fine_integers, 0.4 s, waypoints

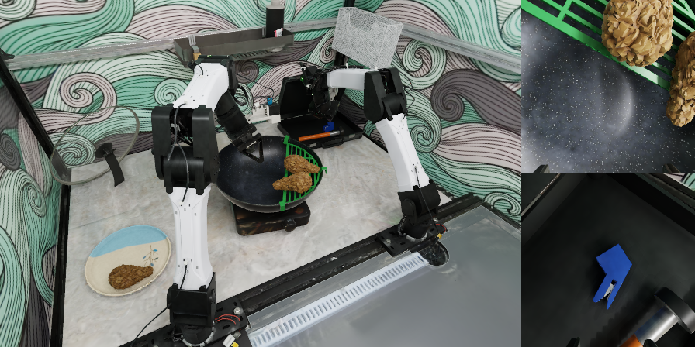R 538 -380 88, 30 -48 -83, -83 -56 2, 36. L 282 44 213, -23 -41 -88, -97 7 22, 66. Camera -291 292 665, 70 -32 -64, -42 -91 -1
53802,-38011,8789,24282,-12875,7326,3613,28218,4435,21269,18679,-19055,1919,6618

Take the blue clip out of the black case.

54492,-36313,6772,21157,-14924,8324,3696,29877,10882,20913,23760,-15065,587,6490
